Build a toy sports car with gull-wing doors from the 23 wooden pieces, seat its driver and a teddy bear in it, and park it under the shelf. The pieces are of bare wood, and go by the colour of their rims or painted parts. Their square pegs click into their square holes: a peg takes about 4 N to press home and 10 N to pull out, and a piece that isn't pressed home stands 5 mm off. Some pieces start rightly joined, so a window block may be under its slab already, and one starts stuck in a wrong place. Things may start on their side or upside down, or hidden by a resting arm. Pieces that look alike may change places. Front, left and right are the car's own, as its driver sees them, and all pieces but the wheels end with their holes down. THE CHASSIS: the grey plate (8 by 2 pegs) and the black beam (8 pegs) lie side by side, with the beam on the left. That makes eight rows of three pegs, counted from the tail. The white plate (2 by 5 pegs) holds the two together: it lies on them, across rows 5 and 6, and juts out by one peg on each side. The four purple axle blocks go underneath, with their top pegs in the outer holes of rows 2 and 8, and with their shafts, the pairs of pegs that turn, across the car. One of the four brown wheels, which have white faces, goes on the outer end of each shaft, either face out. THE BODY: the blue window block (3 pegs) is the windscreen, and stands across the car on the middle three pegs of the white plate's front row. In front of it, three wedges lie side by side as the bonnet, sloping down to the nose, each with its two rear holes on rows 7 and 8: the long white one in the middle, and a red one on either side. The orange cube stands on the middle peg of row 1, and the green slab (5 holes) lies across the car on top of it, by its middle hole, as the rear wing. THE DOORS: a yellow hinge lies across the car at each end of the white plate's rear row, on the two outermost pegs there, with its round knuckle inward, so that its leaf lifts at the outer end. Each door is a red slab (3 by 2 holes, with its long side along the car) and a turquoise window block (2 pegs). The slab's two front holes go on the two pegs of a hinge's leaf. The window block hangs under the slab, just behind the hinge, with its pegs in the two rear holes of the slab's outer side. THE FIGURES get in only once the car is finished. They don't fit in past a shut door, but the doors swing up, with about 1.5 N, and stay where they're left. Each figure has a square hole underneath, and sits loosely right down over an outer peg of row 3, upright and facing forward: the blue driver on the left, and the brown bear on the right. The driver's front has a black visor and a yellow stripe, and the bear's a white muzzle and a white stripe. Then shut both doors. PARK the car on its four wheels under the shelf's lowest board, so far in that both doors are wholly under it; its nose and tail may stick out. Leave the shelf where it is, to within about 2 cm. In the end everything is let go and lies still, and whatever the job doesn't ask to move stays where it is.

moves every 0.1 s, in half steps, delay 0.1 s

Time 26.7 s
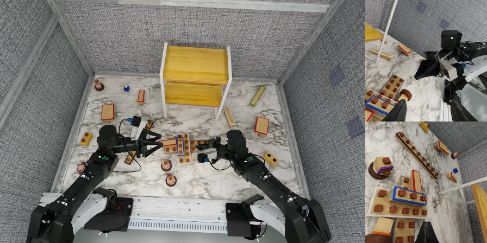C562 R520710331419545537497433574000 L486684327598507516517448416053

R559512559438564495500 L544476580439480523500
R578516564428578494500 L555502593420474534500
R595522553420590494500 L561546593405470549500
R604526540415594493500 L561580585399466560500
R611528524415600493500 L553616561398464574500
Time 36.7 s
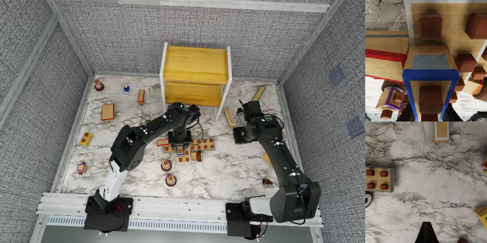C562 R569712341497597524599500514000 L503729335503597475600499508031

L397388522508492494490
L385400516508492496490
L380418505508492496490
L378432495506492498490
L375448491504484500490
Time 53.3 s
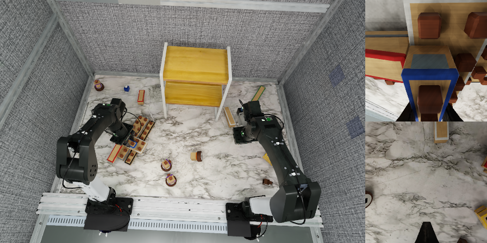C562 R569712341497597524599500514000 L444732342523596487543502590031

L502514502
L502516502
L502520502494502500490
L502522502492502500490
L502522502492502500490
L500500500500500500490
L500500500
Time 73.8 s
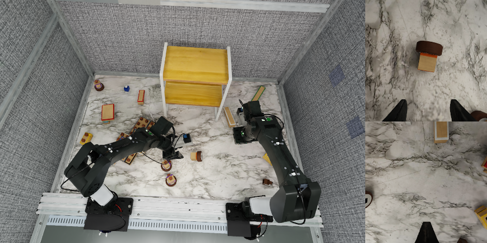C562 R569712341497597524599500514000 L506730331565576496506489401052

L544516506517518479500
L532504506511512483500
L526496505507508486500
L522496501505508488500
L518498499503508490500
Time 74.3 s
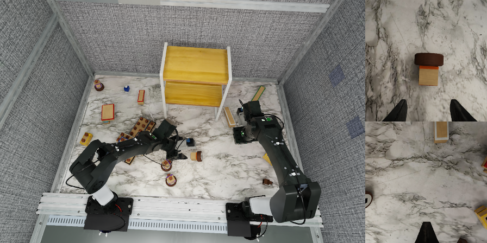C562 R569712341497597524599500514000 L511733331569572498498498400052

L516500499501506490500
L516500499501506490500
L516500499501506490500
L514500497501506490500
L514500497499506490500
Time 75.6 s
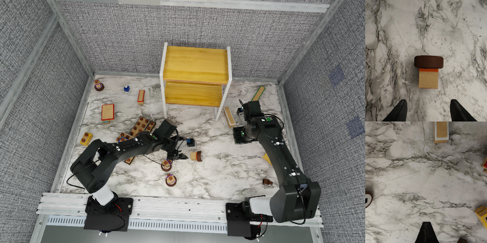C562 R569712341497597524599500514000 L512733331571571497497498400052

L506496500502504494500
hold
hold
hold
hold
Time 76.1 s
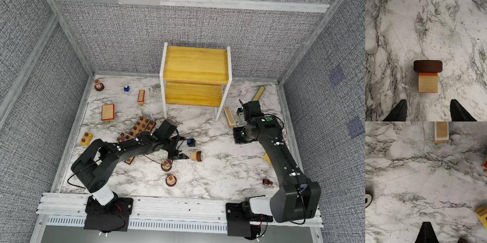C562 R569712341497597524599500514000 L513733331572569496495499400052

L508514500
L514526497
L522540497500502500500
L528546496
L530544500
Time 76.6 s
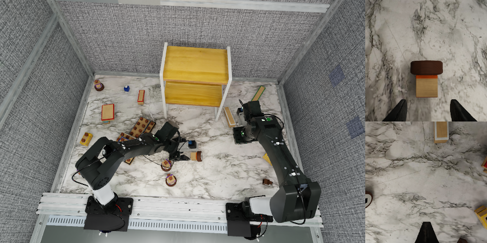C562 R569712341497597524599500514000 L515737330572569494493499400052

L528540502
L522528507
L519520509
L511510511504494500500
L507504510502494500500
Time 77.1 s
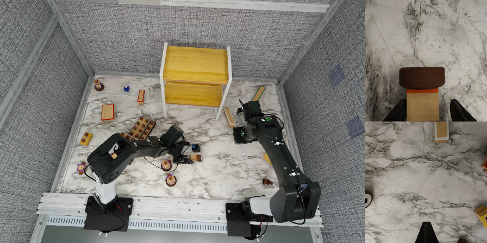C562 R569712341497597524599500514000 L519745329573568492491498400052

L503502510502494502500
L500502508502494502500
L500504508500494504500
L500504506500494504500
L500504506500494504500
L500504506500496504500
L500504506502496504500
L500504506
L500504506502494504500
L500502508500494504500
L498502508500494504500
L498502508
L498502508
L498502508
L498502508
L498502508
L498502506
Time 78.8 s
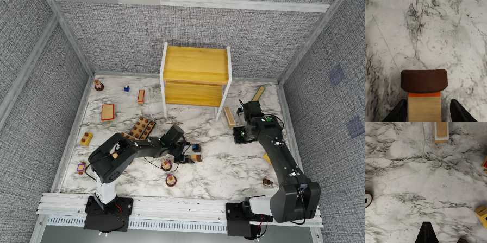C562 R569712341497597524599500514000 L520745330573568493492499400052

L500502504
hold
hold
hold
L502500502
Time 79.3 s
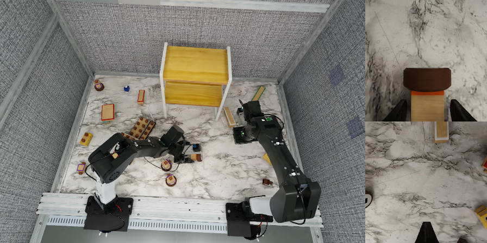C562 R569712341497597524599500514000 L520745330572569495494499400052

L504504502
L504506504
L504504504
L506498504
L506494506
L506492506
L506492506
L506494506
L506492506
L506492506
L506494506
L506492506
L506494506
L506492506
L506492506
L506494506
L506492506
L506492506
L506492506
L506492506
L506492506
L506494506
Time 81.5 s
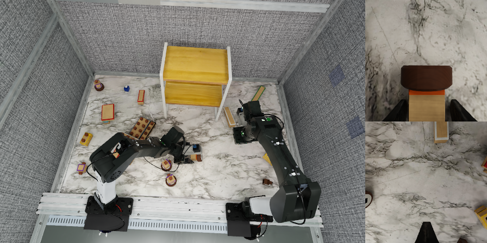C562 R569712341497597524599500514000 L520747330572569494494498400052

L504496504
hold
hold
hold
L502500500502502498460
L502500500502502498460
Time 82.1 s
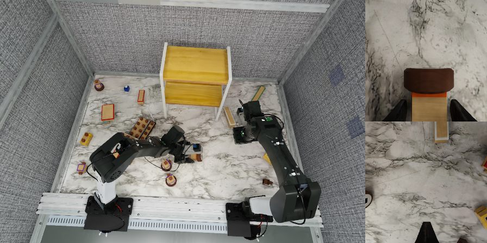C562 R569712341497597524599500514000 L520746331572569495494499400043

L502500500502500498466
L502500500502500498469
L500500500502500498469
L500500498500502498469
hold
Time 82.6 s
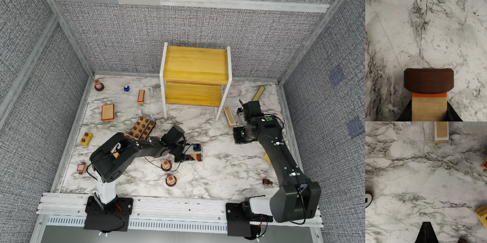C562 R569712341497597524599500514000 L520746331572569495494499400031

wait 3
R490502509504500502540 L500488498
R481506517508500504540 L500474500500500500490
R452512537521500511540 L496440504
R423520552531502518540 L493406510500498500490
R383518565544500534535 L455402551504488500490
R356506578555502547515 L417414589504480500490
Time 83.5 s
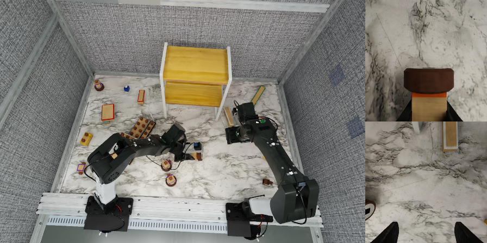C562 R562715344493595531599502515073 L520741332571570495494498400031

R332484571562500563500 L376450609502472504490
R317464562564500573500 L360472606498470506490
R312440536559496583500 L358476582498474506490
R313422516555492589500 L360466572500478502490
R321402488547488596500 L357458564502478500490
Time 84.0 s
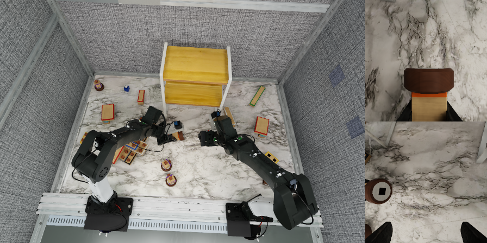C562 R531721349463576553593529523081 L495735354568573511518498402031

R330390463542482600500 L353456560504478498490
R348376434534476604500 L348458544504476498490
R363368413528472605500 L346460533502476498490
R390364402521470599500 L343460517502476498490
R410360397515468595500 L342460509504476498490
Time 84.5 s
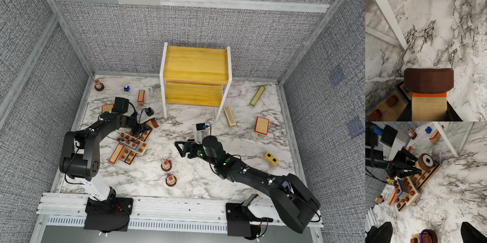C562 R502713335425540553564565541081 L461733368562574526541498409031

R430376432512476575500 L343458493504476496490
R440396461511484557500 L347456482506476496490
R455424490510492539500 L350450466508476496490
R464448502507496526500 L355446452510476497490
R476450505507498520500 L370432431516480505490
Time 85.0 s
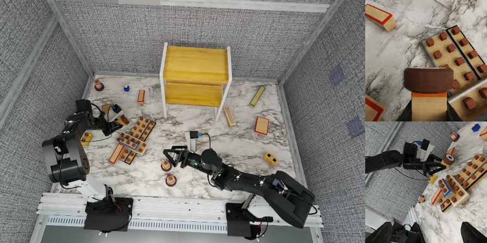C562 R490702324411512543535580548081 L425730368553574541562499422031

R484450503509498518500 L385420414523484511490
R488458499509498514500 L482410421533510524490
R490466499507498512500 L574412430540536534490
R490468499507498510500 L655430447540556534490
R490468499507498510500 L672444460538560532490
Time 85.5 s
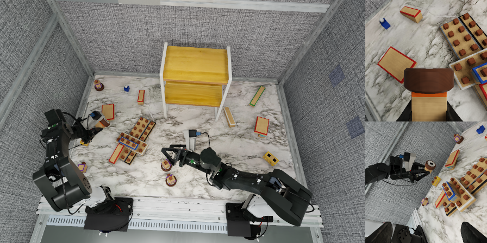C562 R488700325410509543532581549081 L414714356542570557562524425031

R490468499507498510500 L660460461538554528490
R490468499507498510500 L648466462539550524490
R490468499507498510500 L641464448543548518490
R492472498507498510500 L637458442547546513490
R496482498504498508500 L621460435546540507490
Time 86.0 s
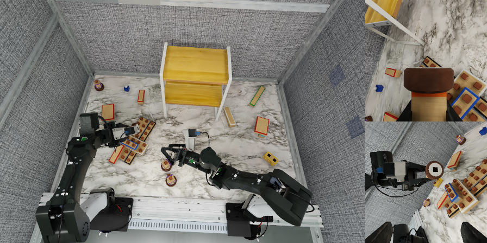C562 R487698324410506543530581550081 L450706347557563553520552417031

R498492498 L605460434544536502490
L575468444536526498490
L556472455530520494490
L531480474520508495490
L517486485514502495490
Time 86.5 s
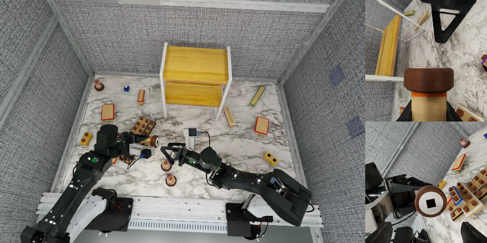C562 R487696324410503543527581552081 L471700333571550549498571430031

L506490498508498498490
L500494500506496498490
L496496502504496498490
L496496500504496498490
L496498500
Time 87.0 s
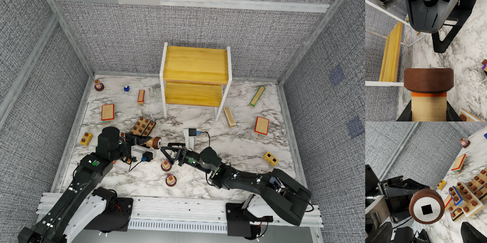C562 R487696325410503543527581552081 L473699332573548549497574432031

L496498500
L496498500
L496498500
L496498500
L496498500
L498496500
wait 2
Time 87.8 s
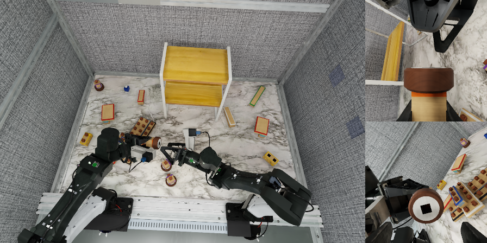C562 R487696325410503543527581552081 L472698332572547551498574433031

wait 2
R496502502
R490502505
R486500507
R482494509
R480486509
R484486509
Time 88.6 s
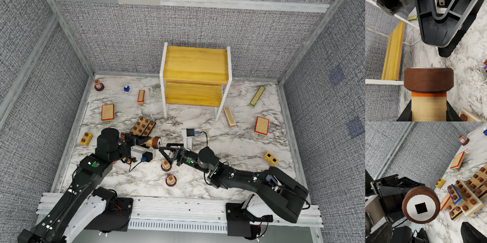C562 R485698325409505542528581551081 L472698332572547551499575433031

R486486509
R487488511
R483488511
R484490509
R485488511
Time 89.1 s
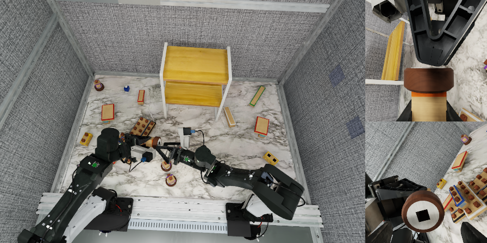C562 R482698326409505541528581551081 L472698332572547551499575433031

R485488513
R483488515
R489490513
R489490513
R489490515
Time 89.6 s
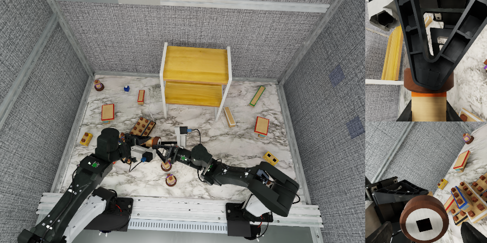C562 R479698327409505541527581552081 L472698332572547551499575433031

R489490513
R491490513
R495490510
R495488510
R497488510
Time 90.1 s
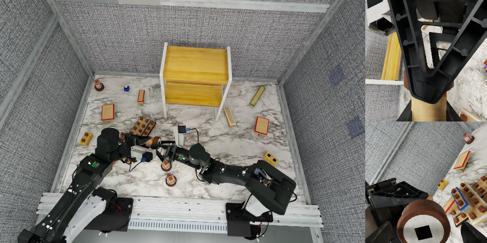C562 R477698328409505541527581552081 L472698332572547551499575433031

R498490508
R500492508
R500492508
R500492508
R500492508
R500492508
R498492508
R498494506
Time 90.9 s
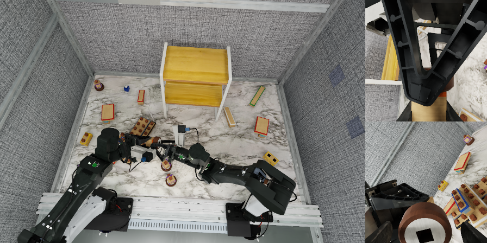C562 R477697328409504541527581552082 L472698332572547551499575433031

R500498504
hold
hold
R500502502498500500460
R500500502498500500460
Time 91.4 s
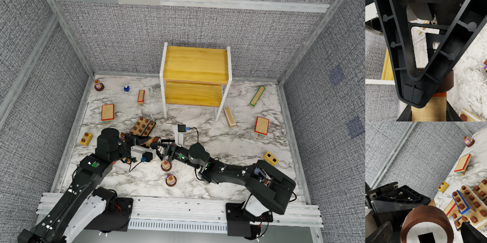C562 R477696329409503542527581552072 L472698332572547551499575433031

R500500502500500500460
R500500502500500500460
R500500502500500500460
R500500500500500500460
hold
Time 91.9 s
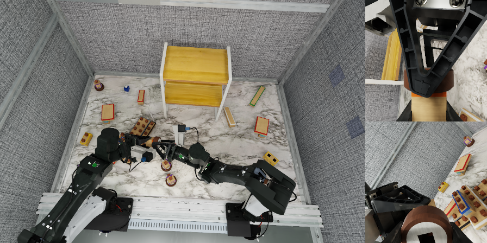C562 R477696329409503542527581552051 L472698332572547551499575433031

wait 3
R502500502 L496502502
R504498502 L492506504500498502490
R506498504 L490508505498496504490
R506496504500502500490 L488510507498494506490
R508494504500504500490 L484512507498492508490
R510494503502506500490 L480514509498488508490
R512492507502508502490 L478516509496486508490
R515490509502510504490 L477518511496484506490
R517488509502508506490 L475522513494484506490
R519486511504506508490 L471524516494484506490
R521486511504506508490 L469526518494486508490
R521484509502502508490 L467528520495486510490
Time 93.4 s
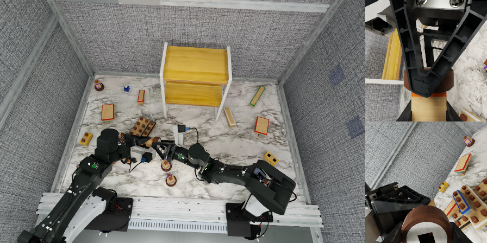C562 R477696328409503542527581552051 L472698332572546551499575434031

R521484511502502506490 L463530522495486514490
R523486511502504502490 L459532522495482518490
R525484513502508502490 L455534525495478522490
R527482515502510500490 L451534525495472524490
R529478516502514502490 L447536525493468524490
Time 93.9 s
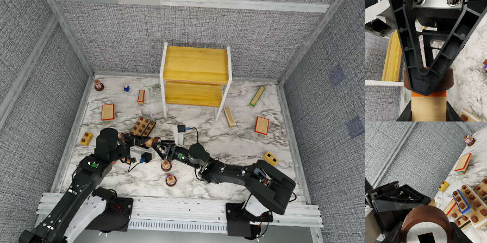C562 R477697328409504541527581552051 L472698332573546550498575434031

R531476516504516504490 L441538527491464525490
R531472518507518510490 L438540529491462523490
R533468520509520514490 L436540532491460521490
R537466522509516516490 L434542534491460519490
R537464522509514518490 L432546538489462517490
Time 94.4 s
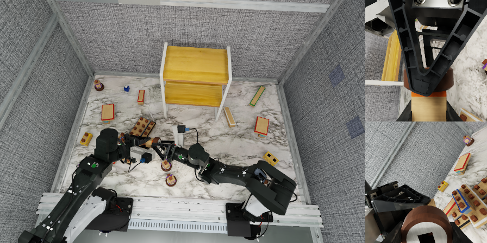C562 R477697328409504542527581552051 L472698331573546551498575434031

R537466522507510516490 L432550538489464521490
R522468507507498512490 L461538518491486515490
R518480499502496502490 L476526507495496514490
R516488497500494496490 L478520505495498518490
R512492493498498492490 L482516499495496518490
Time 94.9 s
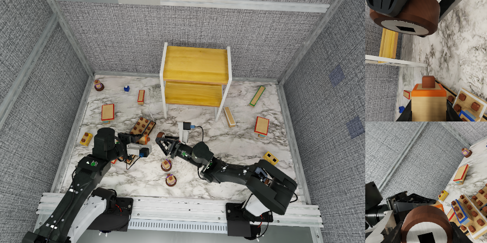C562 R481693332412497547526581552051 L463704337560553560503574432031

R510498495497502490490 L482510497495492518490
R510500497500508492490 L486500499499488512490
R510496501502512496490 L488494499498486506490
R508490500506510504490 L490490503500488498490
R510486497509508510490 L492494502498488492490
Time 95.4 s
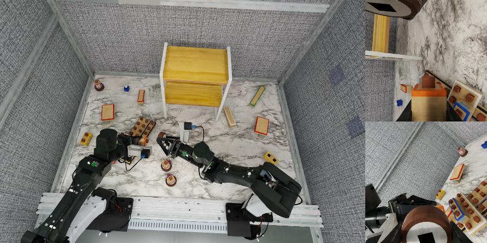C562 R482693332413501550529581550051 L461706336553558561500572431031

R510486499508506508490 L494498502498492492490
R510498497504504504490 L496500502498494496490
R508508496
R506512496
R506514496 L496500502
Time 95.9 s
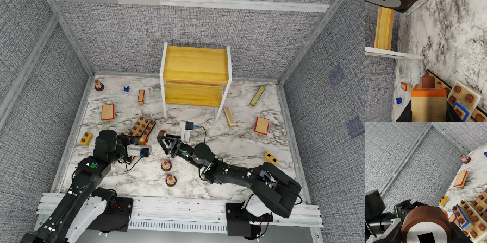C562 R482690333415495552527581552051 L461706336553557563504572431031

R506516494 L496500502
R506516494
R506516494
R506516494
R506516494
R504512496
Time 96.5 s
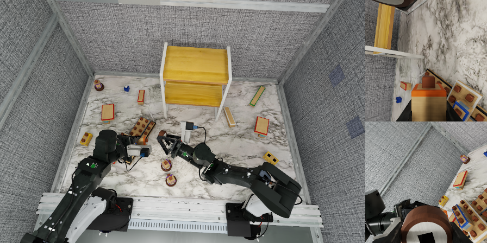C562 R482690333415495552527581552051 L460706336552557563505572431031

R502508496
R502508496
R504508496
R504508498
R504508498
R504508498
R504508498
R504508498
R504508498
R502504498
hold
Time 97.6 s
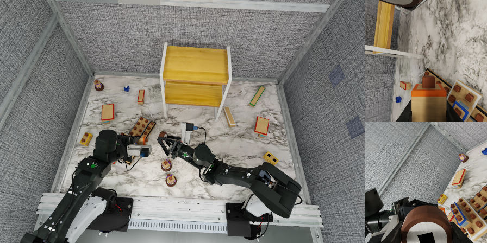C562 R483692332415496552528581551051 L460706336552558563505572430031

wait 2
R514498497 L492500502
R526496495 L484502505
R502494504497498486490 L468484510490484493490
R469484516497496476490 L460468508477470485490
R423502528493492452490 L448438505462448472490
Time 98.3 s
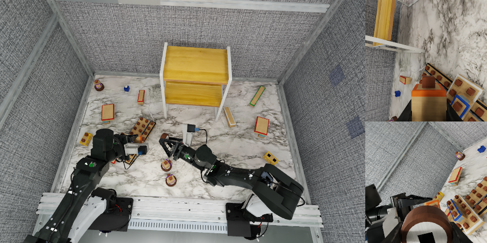C562 R484693332415500553531580550051 L456705338548559565511570429031

R395528530492486430490 L438426501452428463490
R387590512487480407490 L427428488446414457490
R395646494482474389490 L420440474441404455490
R424678468479468379490 L416456463439398453490
R451684453481464375490 L415462457441394453490
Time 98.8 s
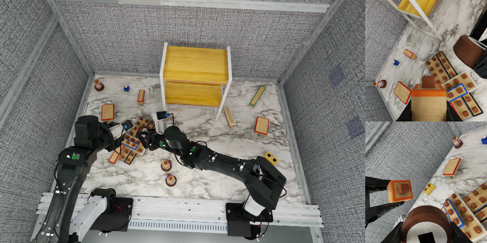C562 R461695337416533544554564555051 L444685340531564570558546433031

R486672433483458377490 L414480463447390453490
R512662419483452377490 L414490469451388453490
R547648405481446377490 L422532504460400460490
R572638396481440377490 L434562536468414466490
R602620390477440381490 L451578549477438477490
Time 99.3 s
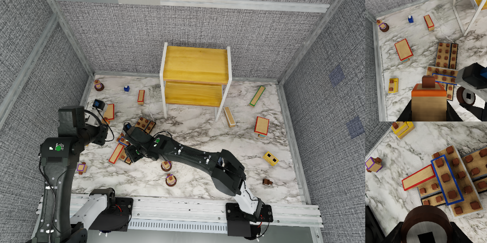C562 R449721326447583520567526570051 L429678338507577564597510478031

R620602391476440387490 L463576552485454485490
R614588416479456411490 L474550539498470492490
R601578442484470435490 L482530531504480496490
R578558468490486457490 L487516519504488498490
R555542485492494472490 L491510513502494500490
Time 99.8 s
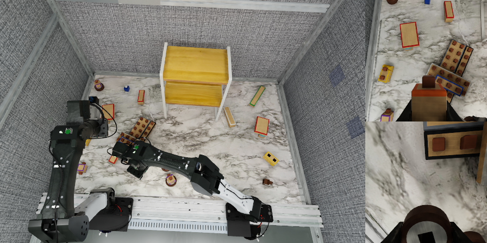C562 R460738312490599502549503587051 L424689345500583557600499501031

R538528490495498480490 L492512508
R532522492495498484490 L494512504
R528518492495500486490 L494512504
R528518492495500486490 L494512502
R526514493495502486490 L494512502
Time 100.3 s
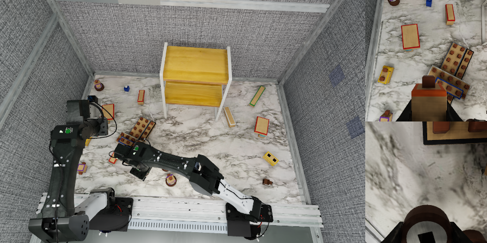C562 R462741311494600501547502588051 L424689346500582557600499503031

R526512493495502488490 L494512502
R526512493495502488490 L494512502
R526512493495502488490 L494512502
R524508495495502488490 L496512502
R524508495495502488490 L496510502
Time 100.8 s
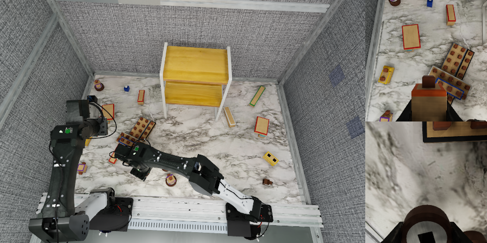C562 R463742311495600501547502588051 L423689346499582557600499503031

R520508495495502490490 L498512502
R520506495495502490490 L498512500
R520508495495502490490 L498512500
R520508495495502490490 L498512500
R520508495495502490490 L498512500
R520506495495502490490 L498512500
R520508495495502490490 L498510500
R518506497497502490490 L498504502
R514506497498502492490
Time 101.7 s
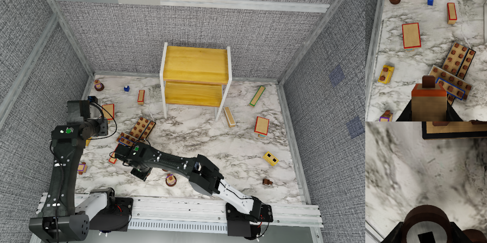C562 R464742310496600501547501588051 L423691346499582557600499504031

R512506497498502492490
R512506499498502494490
R510504499498502494490
R510502499
R510502499
R510502499
R510508499
R510514501
R510520501
R510524501
R510528501
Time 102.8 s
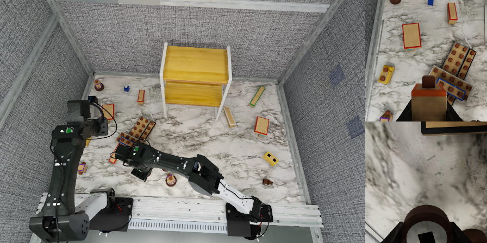C562 R464743310497600500547501588051 L423691347499582557600499504031

R508528502
R506528502
R504524502
R504520502
R504518502
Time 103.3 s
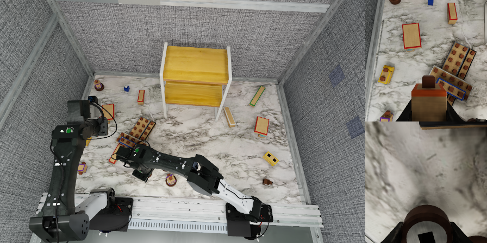C562 R465746310498600500547501588051 L423691347499582557600499504031

R508522502
R512524499498502494490
R512522499498502494490
R500500500500500500490
hold
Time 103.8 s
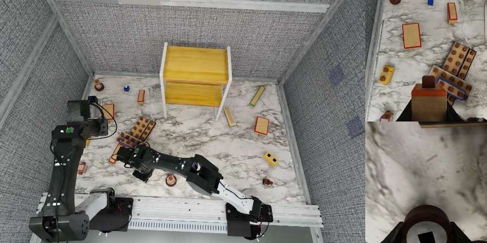C562 R465747310498600500547501588051 L423691347499582557600499504031

R500498500
R502496502
R502496502
R502496502
R502496500500500500517
R502496502500500500517
R502496502500500500515
R502496502
R502496500
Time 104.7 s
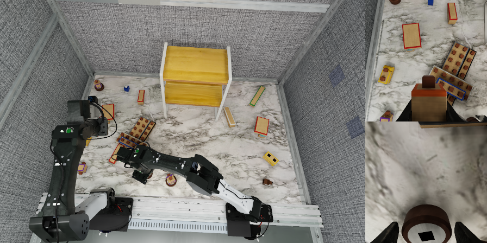C562 R465747310498600500547501588067 L423691347499582557600499504031

R502496500
R502496500
R502496500
R502484500
R502470500
R502434500
R500398500
R526378531502504504500
R563380555504508502500
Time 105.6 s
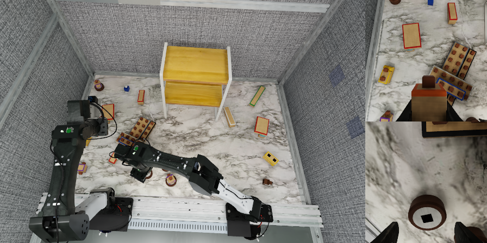C562 R463738311496600501547501588067 L423691347499582557600499504031

R611398580504512500500
R630400597508514504500
R639412592512512507500
R633426585517510511500
R632444573519510511500
